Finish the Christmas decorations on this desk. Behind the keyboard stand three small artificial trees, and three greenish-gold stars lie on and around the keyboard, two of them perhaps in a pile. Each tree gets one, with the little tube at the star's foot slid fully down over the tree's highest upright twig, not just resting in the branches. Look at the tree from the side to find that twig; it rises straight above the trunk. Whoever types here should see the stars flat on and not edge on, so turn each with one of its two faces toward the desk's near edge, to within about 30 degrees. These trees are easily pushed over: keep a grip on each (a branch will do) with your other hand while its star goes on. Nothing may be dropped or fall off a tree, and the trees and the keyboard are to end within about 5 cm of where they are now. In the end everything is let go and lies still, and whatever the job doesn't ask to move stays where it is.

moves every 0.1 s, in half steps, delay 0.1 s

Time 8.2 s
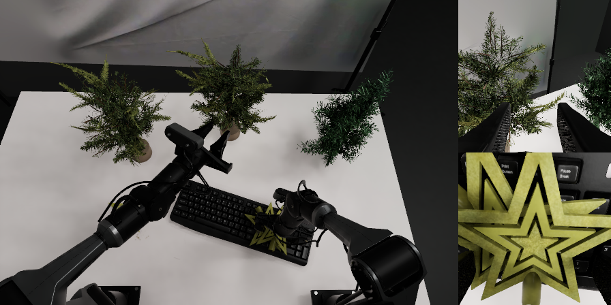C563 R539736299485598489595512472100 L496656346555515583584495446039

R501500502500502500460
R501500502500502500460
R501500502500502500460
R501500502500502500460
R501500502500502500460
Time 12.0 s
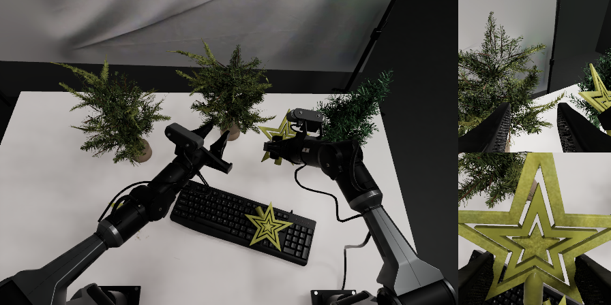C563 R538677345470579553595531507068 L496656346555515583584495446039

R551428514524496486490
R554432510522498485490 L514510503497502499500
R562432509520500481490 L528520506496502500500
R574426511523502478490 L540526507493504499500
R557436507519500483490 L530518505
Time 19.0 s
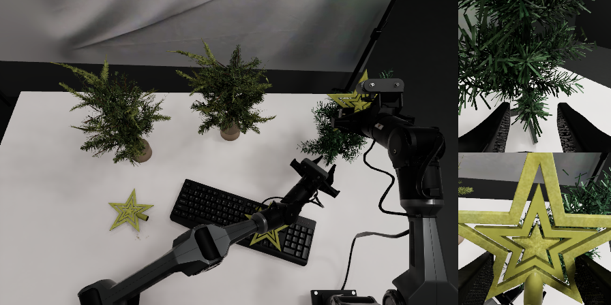C563 R577649352499568573600499503068 L579718355564514575576501435039

L502526516494500502500
L498524512494500502500
L497522508494500502500
L497520508494502502460
L497518508494502502460
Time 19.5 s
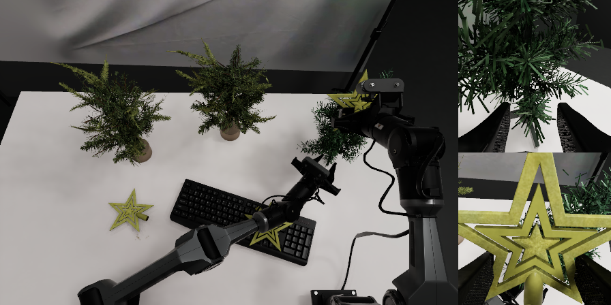C563 R577649352499568573600499503068 L580719356564514576576501436032

L496520506494502502475
L496516506494500502493
L498516501496500502494
L500514500496500502494
L498514501496500502494
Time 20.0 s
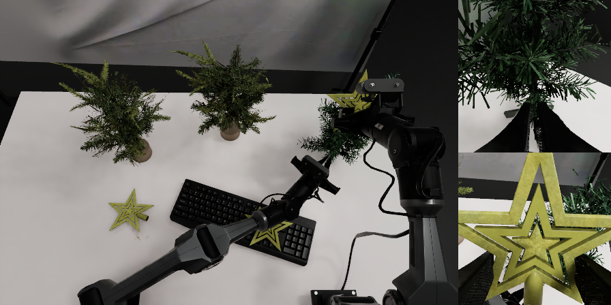C563 R577649352499568573600499503068 L580719357564515575576500435006

L500514500
L498512501
L498512501
L498512501
L498510501
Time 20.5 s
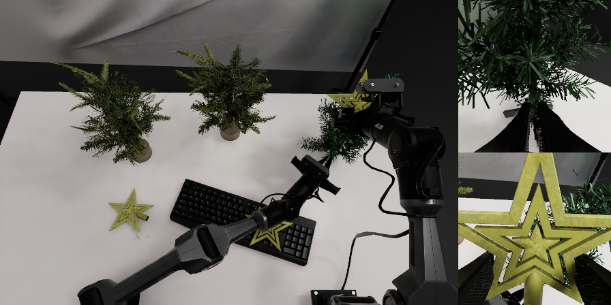C563 R577649352499568573600499503068 L580719357564515575576500435006

L498510501
L498508501
L498508501
L500508500
L498508501
L498508501
L498508501
L500506500
L498506501
L500506500
L500506500
L498504501
L498504501
L500504500
L500504500
L500504500
R507488506504502500490
R516474513507502501490
R529454523513502501490
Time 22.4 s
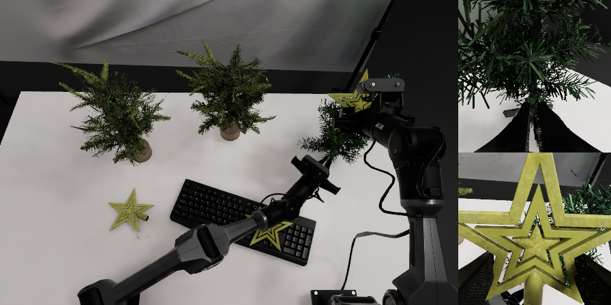C563 R578648353499567574600499502068 L580719357564515575576500435006

R534444531518502501490
R535444538520500502490
R534444540520500502490
R533442543522500502490
R533442545524500501490
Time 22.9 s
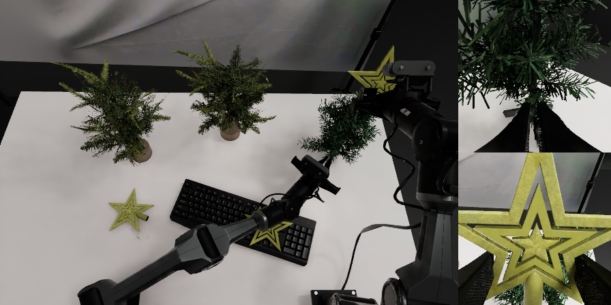C563 R585635358500555584600500500068 L580719357564515575576500435006

R538448549524498501490
R540452555524498501490
R536468550520496501490
R528482542515498500490
R518496529508498499490
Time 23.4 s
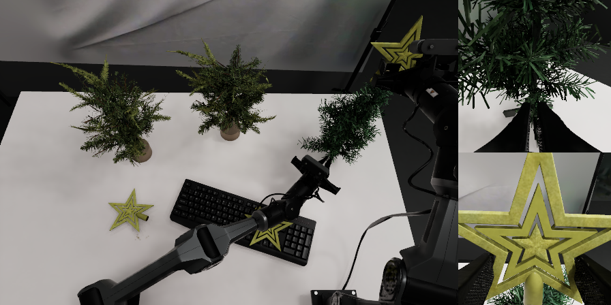C563 R593623367499540592600500501068 L580719357564515575576500435006

R515502526506498500490
R514506524506498498490
R514508524
R513510521
R509518516
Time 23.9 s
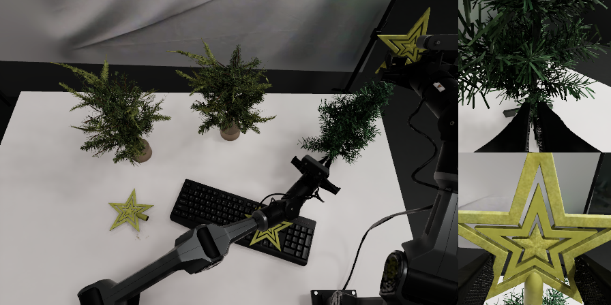C563 R596622371499535594600498502068 L580719357564515575576500435006

R505522513501500502490
R505526511
R504532509
R502522506
R501512502
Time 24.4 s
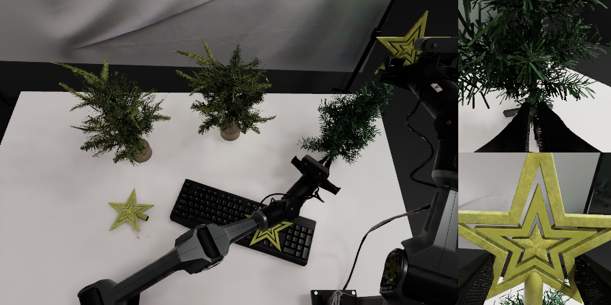C563 R597626373499534594600499502068 L580719357564515575576500435006

R500506500
R500506500
R500508500
R500508500
R500508500
R500504500
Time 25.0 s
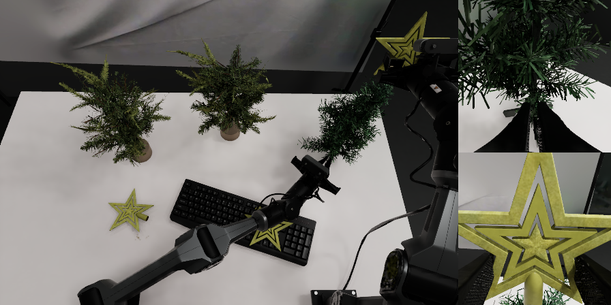C563 R597626374499534594600499502068 L580719357564515575576500435006

hold
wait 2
R498508501
R496514500
R496520502
R496522502
